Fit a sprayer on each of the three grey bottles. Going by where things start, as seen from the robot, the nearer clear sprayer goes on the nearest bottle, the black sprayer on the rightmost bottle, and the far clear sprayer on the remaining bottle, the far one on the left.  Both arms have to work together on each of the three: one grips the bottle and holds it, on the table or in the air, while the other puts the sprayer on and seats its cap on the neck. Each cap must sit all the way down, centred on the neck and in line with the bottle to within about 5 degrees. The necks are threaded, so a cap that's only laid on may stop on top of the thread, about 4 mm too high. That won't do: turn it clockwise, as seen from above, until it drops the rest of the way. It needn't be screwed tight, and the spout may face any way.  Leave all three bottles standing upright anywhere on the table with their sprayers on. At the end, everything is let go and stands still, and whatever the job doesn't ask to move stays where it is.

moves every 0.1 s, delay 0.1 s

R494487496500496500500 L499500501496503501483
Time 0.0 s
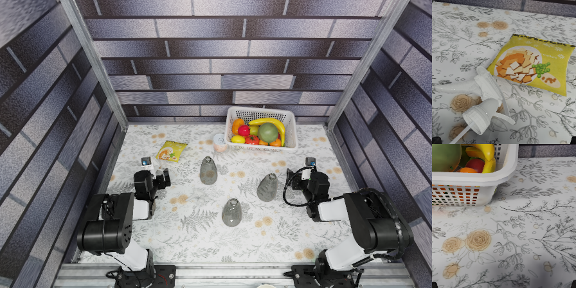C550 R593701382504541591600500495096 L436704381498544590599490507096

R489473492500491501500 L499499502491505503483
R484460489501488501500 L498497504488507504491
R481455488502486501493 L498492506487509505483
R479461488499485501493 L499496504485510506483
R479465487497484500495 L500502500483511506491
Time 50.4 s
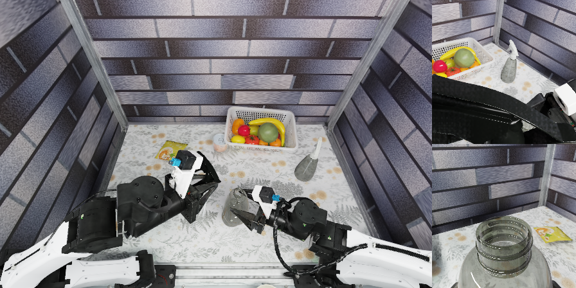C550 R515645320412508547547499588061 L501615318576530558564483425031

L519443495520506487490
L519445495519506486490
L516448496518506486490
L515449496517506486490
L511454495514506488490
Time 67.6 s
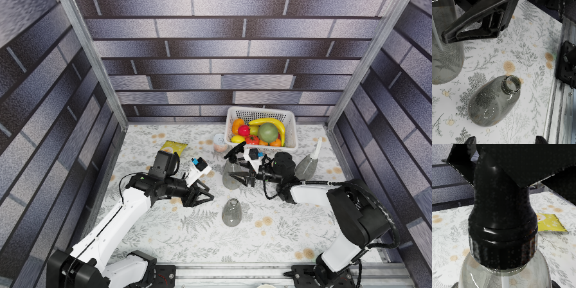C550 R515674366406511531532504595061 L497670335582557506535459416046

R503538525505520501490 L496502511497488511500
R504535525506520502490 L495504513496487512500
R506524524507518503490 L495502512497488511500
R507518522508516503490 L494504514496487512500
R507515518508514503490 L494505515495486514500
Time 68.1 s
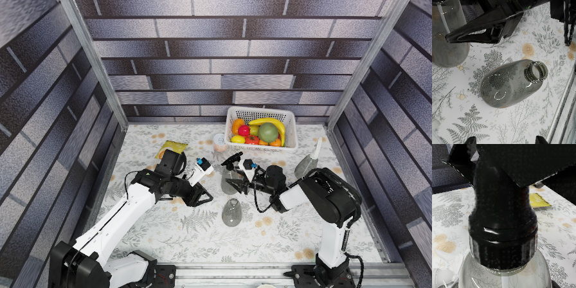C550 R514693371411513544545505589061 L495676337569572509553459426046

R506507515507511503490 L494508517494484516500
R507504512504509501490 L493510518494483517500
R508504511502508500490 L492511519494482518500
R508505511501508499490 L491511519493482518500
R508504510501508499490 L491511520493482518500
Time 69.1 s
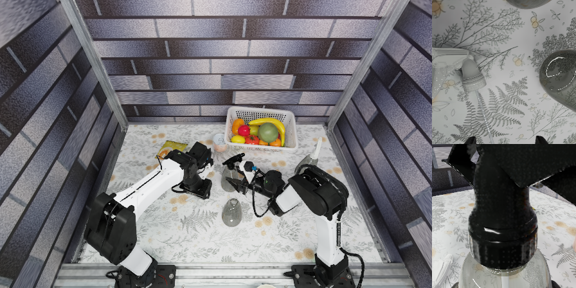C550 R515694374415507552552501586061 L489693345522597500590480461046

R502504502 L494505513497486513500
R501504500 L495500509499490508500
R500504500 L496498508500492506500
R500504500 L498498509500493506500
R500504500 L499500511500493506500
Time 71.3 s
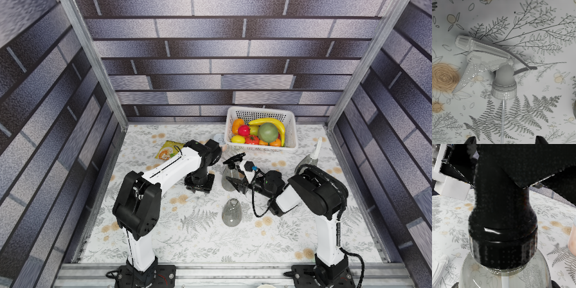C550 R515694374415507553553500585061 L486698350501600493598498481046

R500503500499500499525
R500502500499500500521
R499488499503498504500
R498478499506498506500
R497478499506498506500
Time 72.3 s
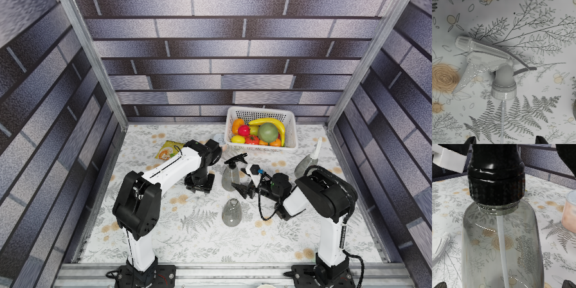C550 R525697370417515553554503584083 L486698350501600493598498481046

R522483465504488501500
R520482462505484502500
R519482460505480502500
R513486467504482502500
R508488465504479502500
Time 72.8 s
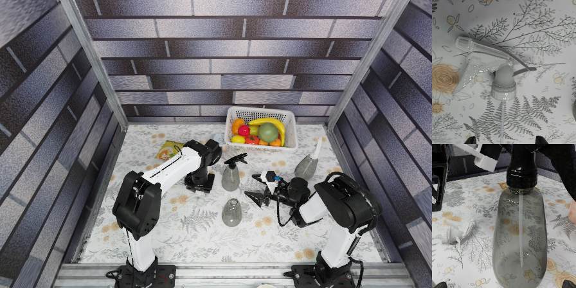C550 R535693359411514544545503589083 L486698350501600493598498481046

R505493462502476501500
R501497458501475500500
R497498458501474500500
R492500460500479499500
R491502464499485499500
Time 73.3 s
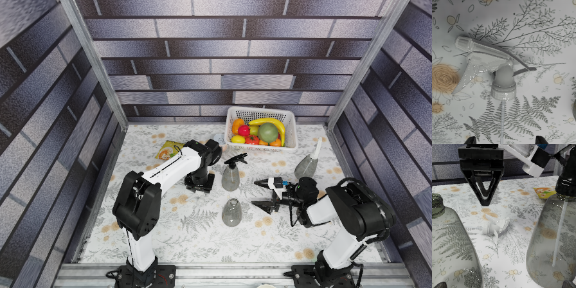C550 R537691346403512520520500598083 L486698350501600493598498481046

R491501469499490499500
R492501474499493499500
R494500480500495499500
R495499484500497499500
R495499487
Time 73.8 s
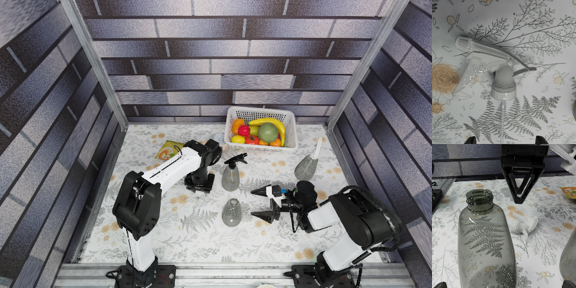C550 R534691337401513511511501599083 L486698350501600493598498481046

R496500489500498499500
R496500490
R496500490
R497500492
R498499496
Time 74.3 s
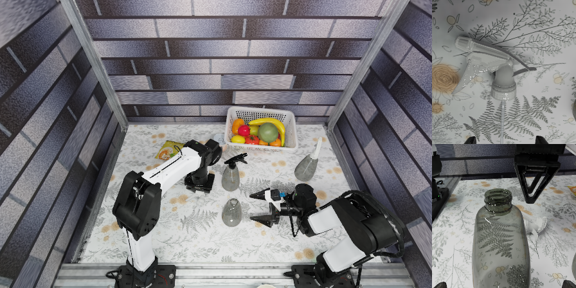C550 R533692333401514510510502599083 L486698350501600493598498481046

R499497498
R499497498
R499497498
R499498498
R499498498
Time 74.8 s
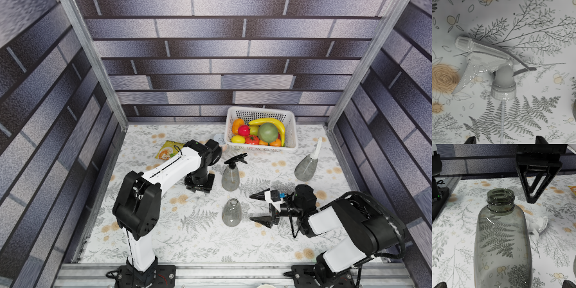C550 R533691333401514510510501599083 L486698350501600493598498481046

R499499498
hold
hold
hold
hold
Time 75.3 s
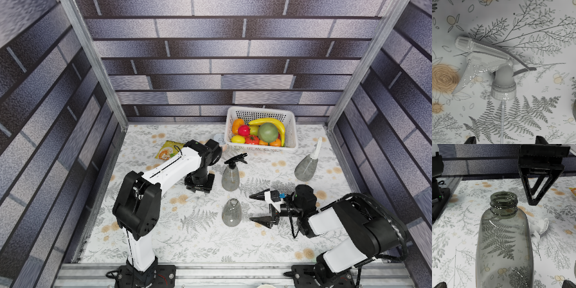C550 R532691333401514510510500600083 L486698350501600493598498481046

hold
hold
R488503502500493501500 L500515500499501501500
R476506503500487504500 L500530500498502501500
R478504505500488504500 L499530499497502502500
R476500504502488505500 L498536497496502503500
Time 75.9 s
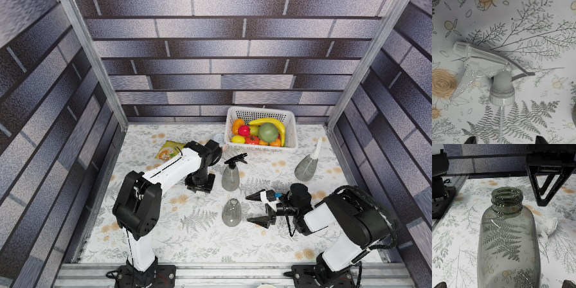C550 R527695333401514501502505600083 L486701351501600494598498481046

R475494502504488507500 L499538498496502503500
R478496501503489506500 L498535496496502503500
R480498501502493504500 L497533496496502503500
R483496499502495504500 L497530497497502502500
R481497500502496503500 L496529496497502502500
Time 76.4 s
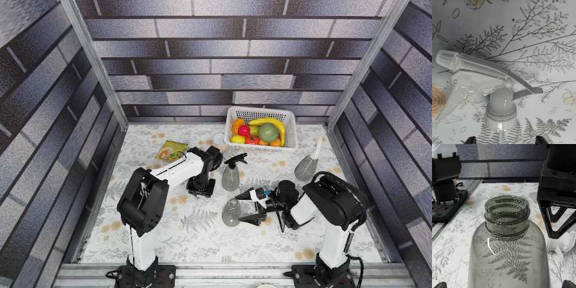C550 R519694333401509490490502600083 L487709351501600493598498480046

R485500502501498502500 L496528495497502503500
R491499504 L496526495497502503500
R496499505 L496524495497501503500
R498501506 L495523495496501503500
R498501505 L494524494496501503500
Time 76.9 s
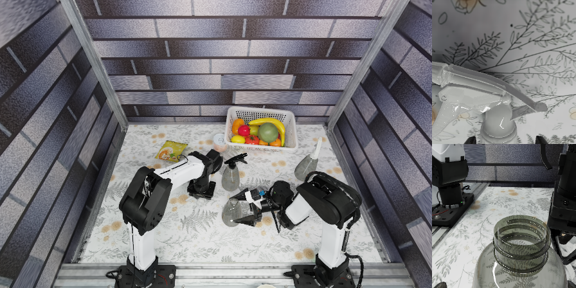C550 R516694332401508487487501599083 L487714351501600494598498480046

R498501505 L494524494496501503500
R498500505 L494523493496501503500
R498500504 L494519493496501503500
R499500503 L494517493496501503500
L494515493496501503500
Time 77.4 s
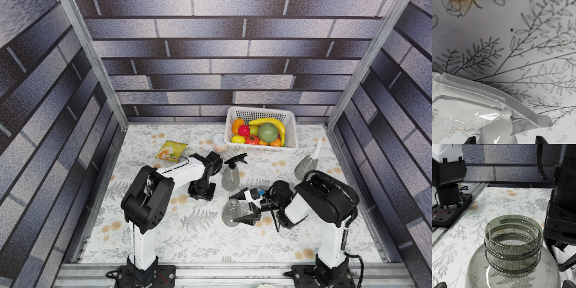C550 R515694333401508488488501599083 L487716351501600494598497480046

L493515493496501503500
L493515492496501503500
L493515492495501503500
L494512493496501503500
L496507497498501502500
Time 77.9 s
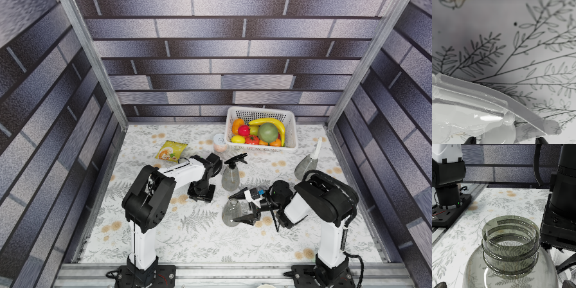C550 R515694333401508488488501599083 L487719350500600492598498479046

L498502498
hold
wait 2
R501500501
R502500502
R501500502499500500460 L500499500500500500460
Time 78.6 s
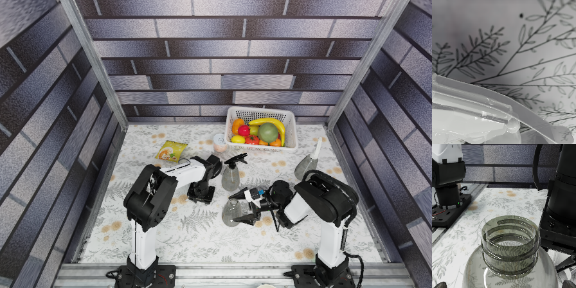C550 R515694333401508488488500599083 L486720349498600491598499478046

R501500501499500500460 L500499500500500500460
R501501501499500500460 L500499500500500500470
R501501500499500500460 L500500500500499500470
R501501500500500500460 L500499500500499500470
R501501500500500500460
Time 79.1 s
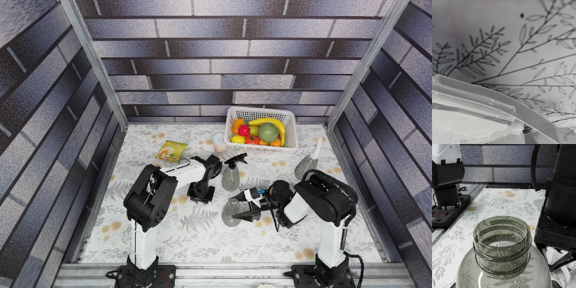C550 R515694334401507488488501599062 L486720349498600491598500478031

R501481496500502500490 L501477500501500499490
R500461492500504500490 L502454501502501498490
R500443484500509500490 L505434498507503495490
R499437479500513500490 L508422495513504491490
R498451478495517497490 L507423485515507489490
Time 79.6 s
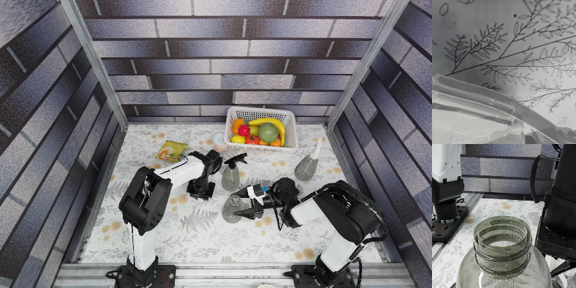C550 R515676330400503494494493600062 L487706350502600497597497477031

R499466484491522495490 L507429481515508488490
R500479492489526494490 L507435480516509488490
R502486497489528494490 L508439479517509487490
R503489502490530494490 L509440478517509487490
R504485504492531494490 L509440479518509486490
